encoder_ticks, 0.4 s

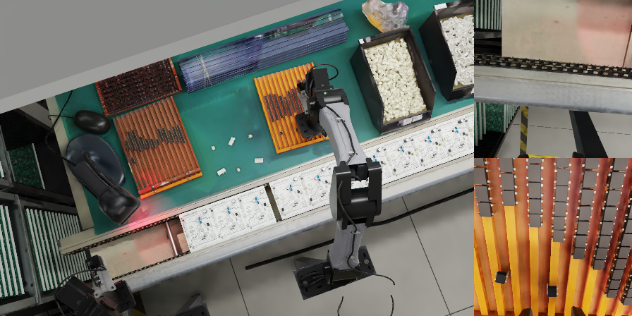R joints -12 121 91 -60 1 -12, 389 -309 43, -1 0 -100, -1 -100 0, 27. L joints 35 58 42 -65 5 30, 142 320 104, 16 2 -99, 9 -100 0, 30. Camera 149 -5 1337, 18 -6 -98, -33 -94 0
1914,3423,3087,1360,2055,1917,27,2452,2703,2525,1306,2109,2391,30

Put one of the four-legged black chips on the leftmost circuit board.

1915,3437,3068,1403,2054,1918,26,2452,2703,2525,1306,2109,2391,30
